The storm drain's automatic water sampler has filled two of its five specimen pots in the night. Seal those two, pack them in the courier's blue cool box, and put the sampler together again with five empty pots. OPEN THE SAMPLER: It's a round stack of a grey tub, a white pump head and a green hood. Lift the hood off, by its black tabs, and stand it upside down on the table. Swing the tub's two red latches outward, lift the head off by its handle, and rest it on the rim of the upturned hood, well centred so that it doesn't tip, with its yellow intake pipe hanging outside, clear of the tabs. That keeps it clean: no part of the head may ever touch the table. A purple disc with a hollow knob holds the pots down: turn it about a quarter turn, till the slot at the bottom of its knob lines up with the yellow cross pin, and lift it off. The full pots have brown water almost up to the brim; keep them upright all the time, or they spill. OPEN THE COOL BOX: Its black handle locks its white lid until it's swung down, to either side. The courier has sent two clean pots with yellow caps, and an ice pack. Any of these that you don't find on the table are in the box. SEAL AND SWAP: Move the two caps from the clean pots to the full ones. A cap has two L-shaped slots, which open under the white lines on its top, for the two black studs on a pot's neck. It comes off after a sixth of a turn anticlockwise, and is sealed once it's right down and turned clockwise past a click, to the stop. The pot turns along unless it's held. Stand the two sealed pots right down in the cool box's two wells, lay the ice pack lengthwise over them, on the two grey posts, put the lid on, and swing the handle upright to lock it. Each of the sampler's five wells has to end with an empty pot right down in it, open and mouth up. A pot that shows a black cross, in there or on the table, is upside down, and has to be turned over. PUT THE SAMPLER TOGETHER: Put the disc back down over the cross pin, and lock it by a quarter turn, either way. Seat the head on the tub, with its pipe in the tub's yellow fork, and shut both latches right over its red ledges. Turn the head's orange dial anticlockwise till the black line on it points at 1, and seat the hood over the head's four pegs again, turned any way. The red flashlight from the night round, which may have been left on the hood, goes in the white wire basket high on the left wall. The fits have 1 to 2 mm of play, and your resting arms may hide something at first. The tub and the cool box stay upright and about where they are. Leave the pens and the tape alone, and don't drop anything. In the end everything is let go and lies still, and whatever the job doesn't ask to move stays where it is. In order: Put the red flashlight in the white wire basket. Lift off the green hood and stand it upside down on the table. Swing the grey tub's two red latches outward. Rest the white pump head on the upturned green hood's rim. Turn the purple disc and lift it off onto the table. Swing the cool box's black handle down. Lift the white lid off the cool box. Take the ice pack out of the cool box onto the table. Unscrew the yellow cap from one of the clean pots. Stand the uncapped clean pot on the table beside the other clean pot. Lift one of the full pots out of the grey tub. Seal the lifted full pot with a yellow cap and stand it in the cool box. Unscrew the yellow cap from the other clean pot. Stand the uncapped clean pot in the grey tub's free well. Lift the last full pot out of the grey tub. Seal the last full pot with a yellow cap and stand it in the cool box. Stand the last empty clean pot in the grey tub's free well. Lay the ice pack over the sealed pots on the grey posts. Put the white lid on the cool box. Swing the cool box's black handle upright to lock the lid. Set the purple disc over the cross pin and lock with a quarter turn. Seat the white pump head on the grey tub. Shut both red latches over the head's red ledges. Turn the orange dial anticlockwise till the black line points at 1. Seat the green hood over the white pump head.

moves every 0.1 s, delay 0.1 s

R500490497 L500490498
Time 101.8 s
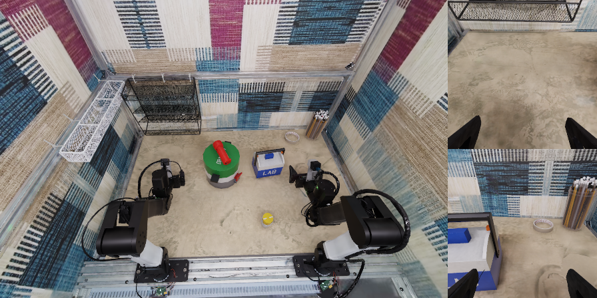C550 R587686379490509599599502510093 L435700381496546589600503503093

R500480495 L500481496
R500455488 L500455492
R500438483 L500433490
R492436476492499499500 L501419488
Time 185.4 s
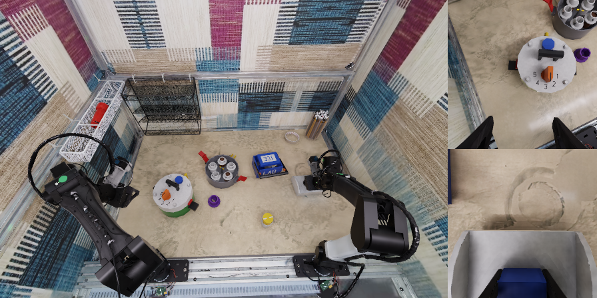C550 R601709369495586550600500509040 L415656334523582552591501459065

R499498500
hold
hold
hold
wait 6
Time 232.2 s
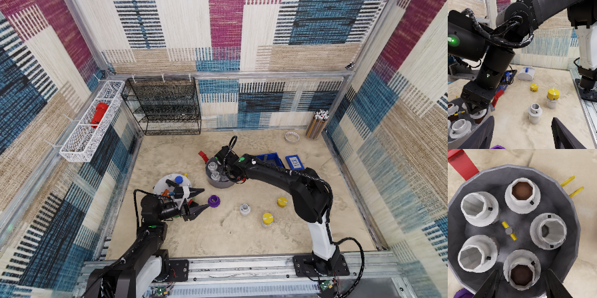C550 R503701378484586549596502529048 L482670333594500533533501406064

R500510497497500497493
R500509498498500498493
R500508498
R500507499
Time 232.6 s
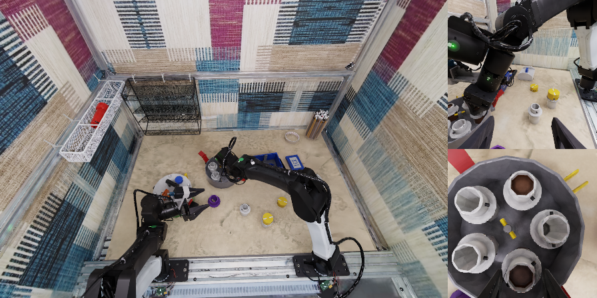C550 R503702378485586548596501529042 L482670333594500533533501406064

R500507499
R500507499
R500506499498501498489
R500503499499500499489
R499499500500500500478
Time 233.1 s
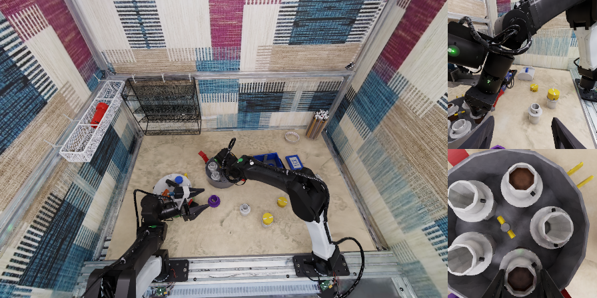C550 R504704377486587547596500529034 L482670333594500533533501406064

R499496501500500501483
R499495501500500501485
R499493501500500501485
R499486502502500502485
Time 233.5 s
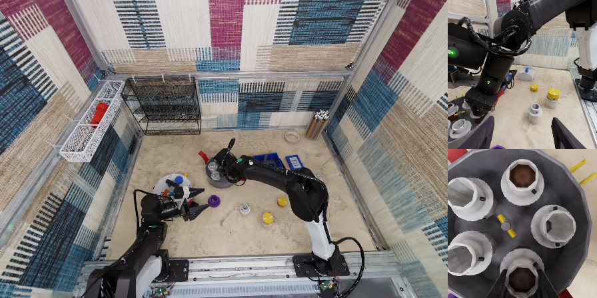C550 R504704377486588546596500529031 L482670333594500533533501406064

R499479502503501504490
R498469503504501505490
R498457503506501506490
R498440502506500506490
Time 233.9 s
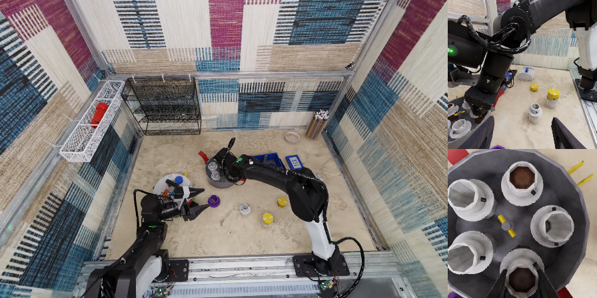C550 R504703377487588546596500528031 L482670333594500533533501406064

R499426501505500506490
R503419486505497505490
R510422468503494503490
R519432442500489499490
